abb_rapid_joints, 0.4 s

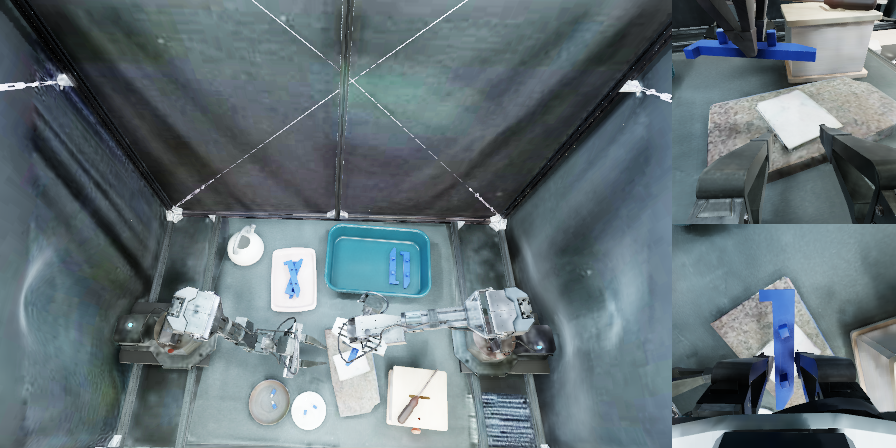R joints 3 12 6 0 73 119, -35 -63 116, 1 -3 -100, -41 -91 3, 19. L joints -7 23 57 0 -70 1, -60 34 70, -14 -97 -18, -99 14 0, 34. Camera -219 19 1258, 45 -1 -89, 2 -100 2
T_ROB_R: MoveAbsJ [3.4,12.1,5.7,0.0,72.9,118.8], vmax, fine, tool0;
T_ROB_R: g_MoveTo 19.3;
T_ROB_L: MoveAbsJ [-7.2,23.2,56.9,0.0,-70.3,0.5], vmax, fine, tool0;
T_ROB_L: g_MoveTo 33.6;

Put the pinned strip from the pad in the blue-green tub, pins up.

T_ROB_R: MoveAbsJ [1.4,9.5,4.8,0.1,75.1,117.3], vmax, fine, tool0;
T_ROB_R: g_MoveTo 0.0;
T_ROB_L: g_MoveTo 34.0;
